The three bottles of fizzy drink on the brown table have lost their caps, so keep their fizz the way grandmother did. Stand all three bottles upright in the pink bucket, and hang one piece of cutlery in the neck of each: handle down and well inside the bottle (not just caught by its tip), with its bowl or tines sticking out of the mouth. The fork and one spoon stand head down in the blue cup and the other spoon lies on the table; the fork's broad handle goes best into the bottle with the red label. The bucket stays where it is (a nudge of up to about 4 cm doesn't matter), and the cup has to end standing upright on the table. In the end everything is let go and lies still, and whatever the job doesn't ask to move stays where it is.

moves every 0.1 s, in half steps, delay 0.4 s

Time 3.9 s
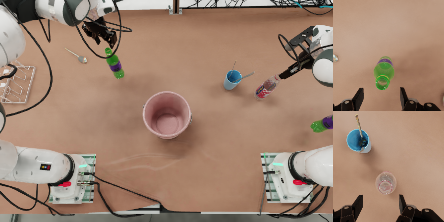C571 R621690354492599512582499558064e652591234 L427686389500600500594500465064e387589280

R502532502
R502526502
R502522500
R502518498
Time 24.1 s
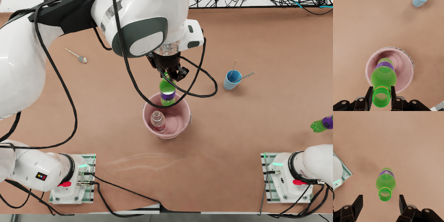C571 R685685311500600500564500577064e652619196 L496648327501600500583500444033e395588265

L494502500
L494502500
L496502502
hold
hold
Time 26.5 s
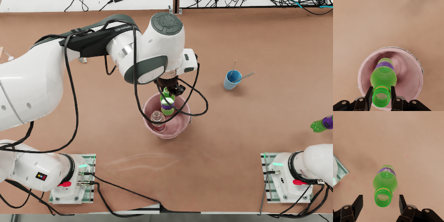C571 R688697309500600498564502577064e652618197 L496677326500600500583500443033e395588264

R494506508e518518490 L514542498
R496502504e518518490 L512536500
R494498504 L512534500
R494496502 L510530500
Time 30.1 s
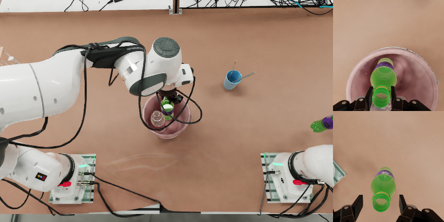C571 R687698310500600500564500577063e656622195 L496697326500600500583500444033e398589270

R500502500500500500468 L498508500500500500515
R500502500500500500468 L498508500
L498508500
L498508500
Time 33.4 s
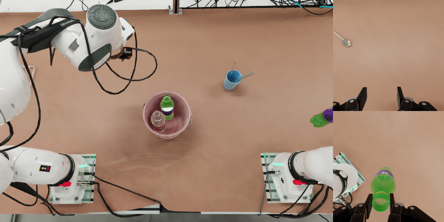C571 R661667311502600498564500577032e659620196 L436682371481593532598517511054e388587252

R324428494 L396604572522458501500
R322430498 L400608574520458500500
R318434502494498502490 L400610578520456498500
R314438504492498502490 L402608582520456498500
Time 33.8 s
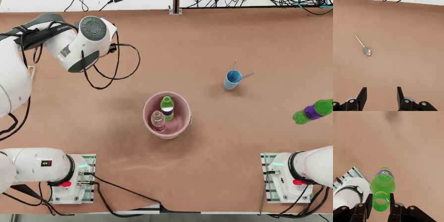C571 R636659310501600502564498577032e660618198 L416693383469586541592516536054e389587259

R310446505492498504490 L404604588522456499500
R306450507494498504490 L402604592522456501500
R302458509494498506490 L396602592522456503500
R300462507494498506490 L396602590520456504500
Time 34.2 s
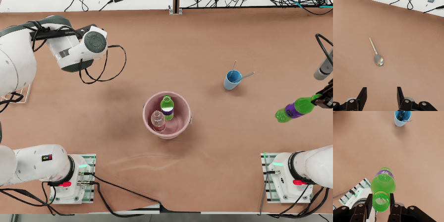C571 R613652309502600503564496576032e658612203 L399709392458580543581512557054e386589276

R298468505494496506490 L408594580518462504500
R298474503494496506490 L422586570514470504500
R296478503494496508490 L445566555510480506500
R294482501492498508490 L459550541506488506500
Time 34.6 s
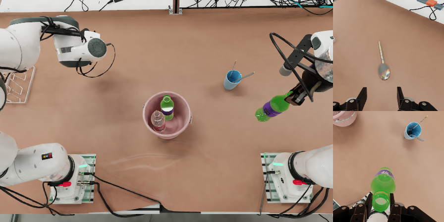C571 R588647310503600503565496576032e652602213 L384726403449575543567504574054e380595296

R294482501492498508490 L475522529504494506500
R294482501490498508490 L484502520504496506500
R296482503490498508490 L486488514504498508500
R300482505492498508490 L486484512504498508500
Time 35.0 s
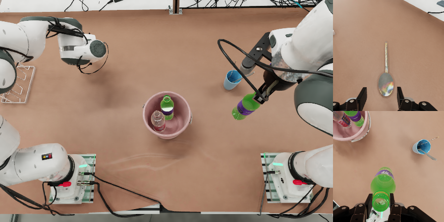C571 R562646310504600504564495576032e643594226 L375739410444573540558500582054e375604310

R308482509492498506490 L486484510502498508500
R314480508492496506490 L484486508502496508500
R334480504490496508490 L486488506502498506500
R350480502488498510490 L492492502
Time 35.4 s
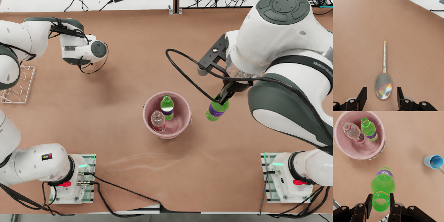C571 R536646309503600503565495576032e633588243 L375742411445573540558499582054e375607313

R390492497486498510490 L496496500
R422504492488498506490 L496498498
R454500489490498504490
R474492485494498504490
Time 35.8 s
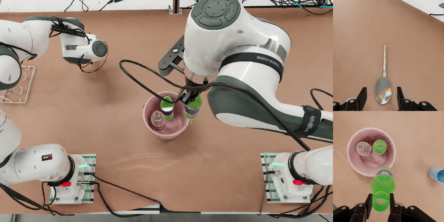C571 R513646311503600506564494576032e624588264 L373740413442571540557500582054e376607313

R482480484496498504490
R486476484
R486478484
R488480484
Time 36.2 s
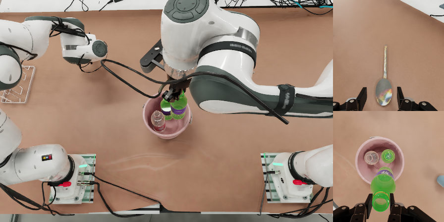C571 R506650312502600501564498577032e618590276 L373740413442571540557500582054e376607313

R490484488
R494490492
R496496496
hold
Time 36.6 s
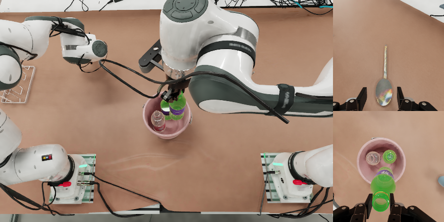C571 R504648311500600502564498577032e618590277 L373740413442571540557500582054e376607313

R498504500
R498504500
hold
hold
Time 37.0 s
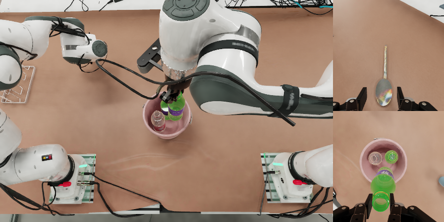C571 R504646310500600501564499577032e618590277 L373740413442571540557500582054e376607313

hold
hold
hold
hold
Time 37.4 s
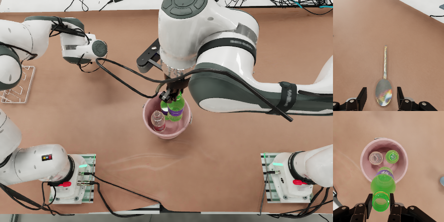C571 R503647311500600500564500577032e618591278 L373740413442571540557500582054e376606313

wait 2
R500524500 L496514506
R498548502 L492530510
R498576502 L488542514
R494598502 L486554516
R494584502 L492550516
R496586504 L494548520
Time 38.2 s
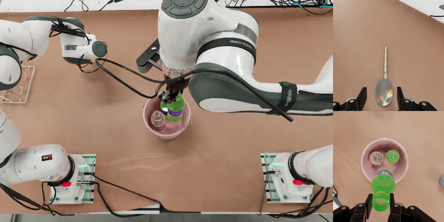C571 R504648310500600500564500577032e618591278 L372740413441570541557500582054e376607313

R498588504 L497542526
R498574506 L499536526
R498578504 L497538526
R498580504 L495542526
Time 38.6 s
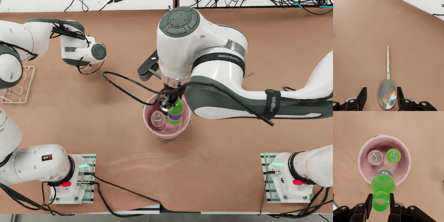C571 R503660310501600499563500577032e618591278 L370744412441570540557500582054e375608315

R498586504 L493544526
R498590506 L493548526
R498590506 L497540524
R498584506 L501532522
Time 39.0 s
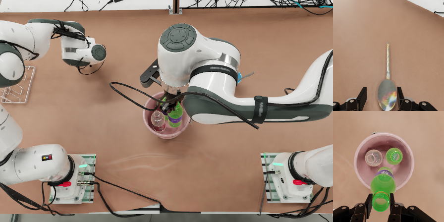C571 R503670310501600499564500577032e618591279 L369747413441570540557500582054e374610317

R496564506 L504526520
R496556506 L504520520
R496548506 L504520518
R496544506 L504518516
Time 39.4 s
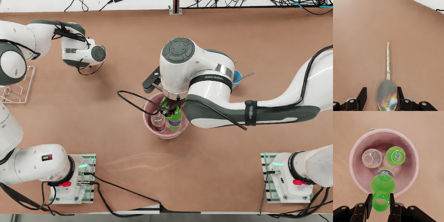C571 R503682310501600498564501577032e617591280 L368750414441570540557500582054e374612318

R496540506 L502516510
R496538506 L502510506
R496534506
R496534504
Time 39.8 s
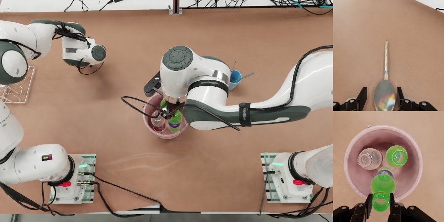C571 R503688310501600498564501577032e616592282 L368751416442571540557500582054e373614320

R498534504 L500494498
R498534504 L498494498
R498528504 L498494496
R498524506 L498494496
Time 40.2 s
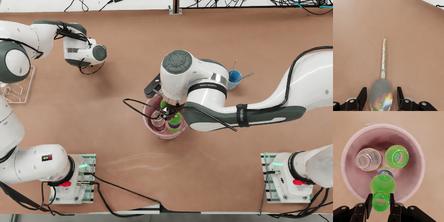C571 R503691310501600498564501577032e616593283 L368753417442571540557500582054e373616321

R498518506 L498494496
R496516506 L498494496
R496514504 L498494496
R496514504 L498494496
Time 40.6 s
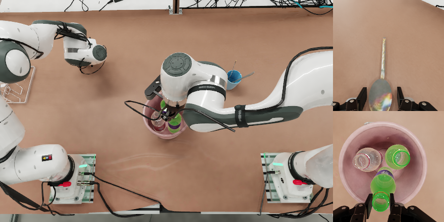C571 R503694310501600498564501577032e615593284 L368753417442571540557500582054e373616321

R498512502 L498494496
R500510502 L498496496
R502504502 L498498494
L500500494
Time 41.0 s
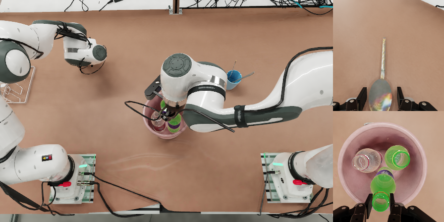C571 R503695310500600499564501577032e615593284 L368753417442571540557500582054e373616321

L500500496
hold
hold
hold
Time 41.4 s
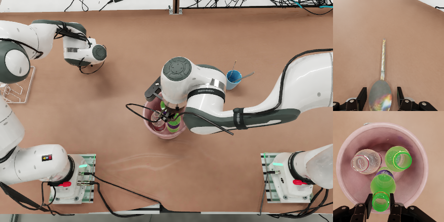C571 R503696310500600500564500577032e615593284 L368752417442571540557500582054e374615321

hold
hold
hold
hold
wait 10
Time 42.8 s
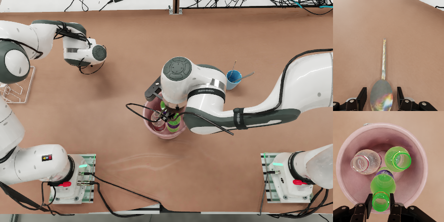C571 R503696310500600500564500577032e615593284 L368752416442571540557500582054e374615321

R502506500 L500500500500500500460
R502512500 L500500500500500500460
R502512500498500500522 L500500500500500500460
R502510500498500500522 L500502500500500500463
R500510500498500500522 L500502498500500500463
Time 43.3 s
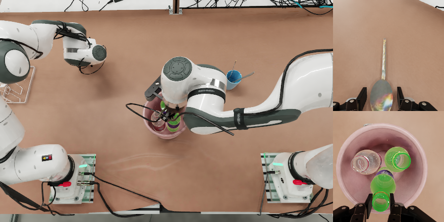C571 R503696310500600501564500577032e615593283 L368752416442571540557500582053e374615321

R500508500498500500515 L500502498500500500463
R500508498
R500508498
R500508498
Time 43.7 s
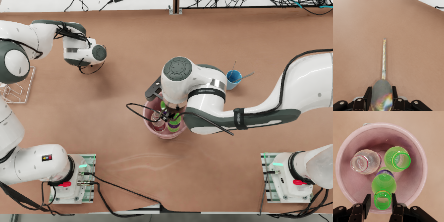C571 R503696311500600500564500577050e615593284 L368752416442571540557500582037e374615321

R500508498
R500508498
R498508498
R498508498
R496506498
R496504498
R496504498
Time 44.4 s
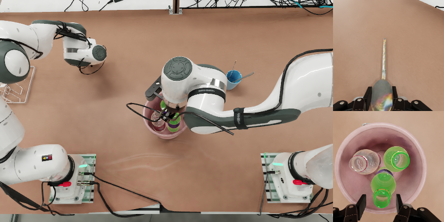C571 R503696311500600500564500577054e615593284 L368752416442571540557500582037e374615321

R496480498
R496456498
R500428502
R508406502
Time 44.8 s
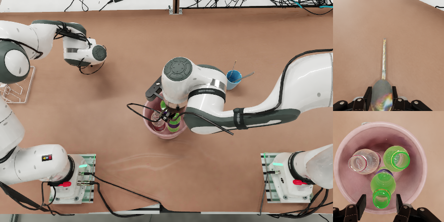C571 R503697311500600500564500577054e615593284 L368752416442571540557500582037e374615321

R530410515498506496500
R547420527496514494500
R575444550494524494500 L500476500
R594464570492532492500 L502452500
R614480589490538492495 L516422488498498494490
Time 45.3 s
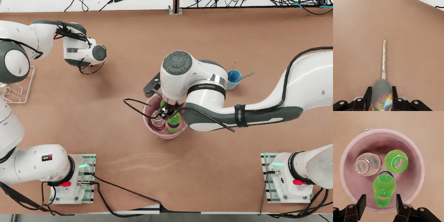C571 R502689312499600500565501576054e616592282 L368752416442571540557500582037e374615321

R628492597490542492495 L531398475494498490490
R634502597490546492493 L557388451488496482490
R636506593490548490500 L576386432485496474490
R632514589488548490500 L594388414483494468490
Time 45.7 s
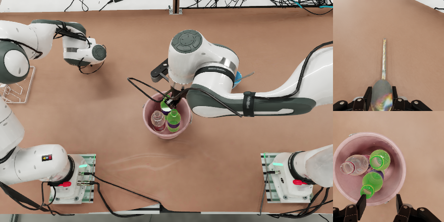C571 R512684323501600497576501565054e619591280 L369749417442571541557499582037e374612318

R628518585488550492500 L600392404483494466490
R622522583488552492500 L604394400483494464490
R620524583488552492500 L604394400483494464490
R614526583486552492494 L604394404483494464490
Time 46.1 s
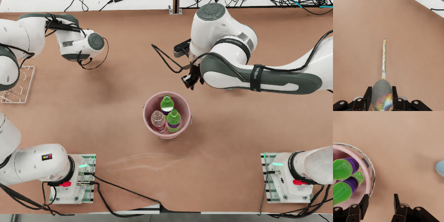C571 R531687342503600492590501545047e623590280 L381735410451580534554498584037e376603307

R608530585484552494494 L602394408485496466490
R604534586484554494492 L604394410485496466490
R600534590482552494500 L602396408485494466490
R586530588484548494500 L604394408483494466490
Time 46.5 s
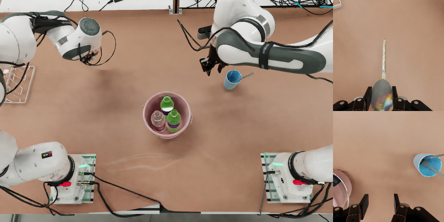C571 R550692359504599487598498520046e627590284 L399720396468592523550496587037e381593291

R578524586484544494500 L610394409483494466490
R558524567486538494500 L618392409483496464490
R547526551488530494500 L624390409483496462490
R525530527492520496500 L626388413483498460490
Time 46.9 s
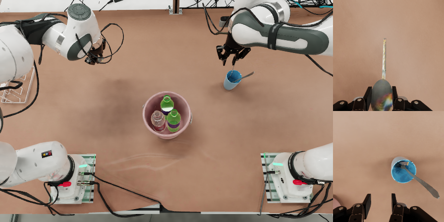C571 R569698374503598481600496494038e629592292 L415706383486598514545494589037e387588273

R514532508494510496500 L626384415483498460490
R502518500496504496500 L628384417483498458490
R498506500 L630384415483498456490
R496498502 L632384415483498456490
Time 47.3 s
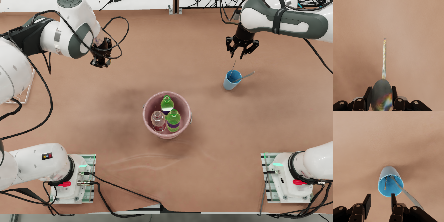C571 R578704383500597476597494477038e631596300 L432692369503600505539495592037e391587259

R496494502 L632382413483498456490
R496494502 L632382411483498456490
R496494502 L632380411481496456490
R498494502 L632378409481496456490
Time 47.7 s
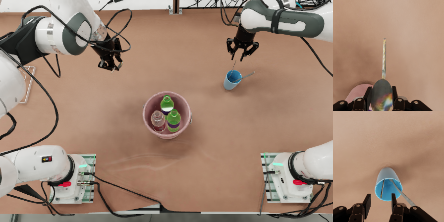C571 R579707383500596474597493476038e631597302 L450678357523597497534495594037e392587249

R498494502 L632378409481494456490
R500496502 L624386413481496458490
L614394419481496462490
L600424430485498468490
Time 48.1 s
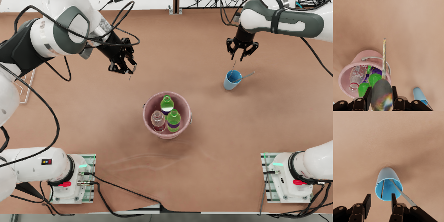C571 R578707383501597474597493475038e631597302 L468663344543590490531496595037e391588242

L589452442489498474490
R502500496 L575480458492500482490
L563502471494500488490
L546502483496500490490
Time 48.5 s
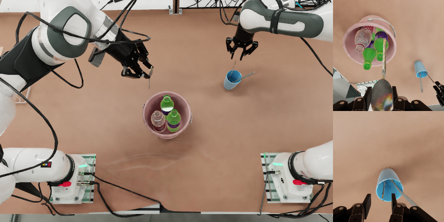C571 R578707384501597475597493475038e631597302 L484652333558580485527499596037e389589237

L536494489496500490490
L530484495496500490490
L528480497498500490490
L528478497498502492490
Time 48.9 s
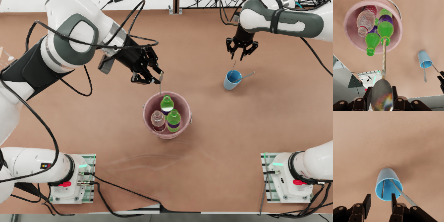C571 R578707383501597474597492476038e631597302 L491652328561577483527500596037e389589236

L528480495498502492490
L524482495498502492490
L518484498498502494490
L512490502
